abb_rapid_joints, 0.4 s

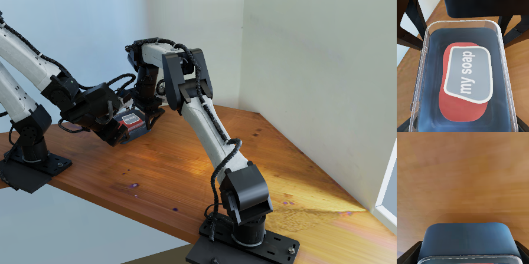R joints 56 153 148 -72 -10 69, 285 167 33, -3 26 -96, -21 -94 -25, 86. L joints -62 64 16 -15 -43 -31, 196 186 36, 75 3 -66, -22 -93 -29, 84. Camera -513 -475 571, 76 41 -50, 47 -88 -1
T_ROB_R: MoveAbsJ [56.2,153.5,147.7,-72.3,-9.9,69.4], vmax, fine, tool0;
T_ROB_R: g_MoveTo 86.0;
T_ROB_L: MoveAbsJ [-62.0,63.7,16.1,-15.5,-42.7,-30.6], vmax, fine, tool0;
T_ROB_L: g_MoveTo 83.9;

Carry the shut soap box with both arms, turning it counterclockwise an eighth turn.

T_ROB_R: MoveAbsJ [56.2,153.3,147.0,-71.2,-10.7,68.4], vmax, fine, tool0;
T_ROB_R: g_MoveTo 79.0;
T_ROB_L: MoveAbsJ [-61.9,63.0,15.3,-14.8,-44.3,-29.2], vmax, fine, tool0;
T_ROB_L: g_MoveTo 77.1;
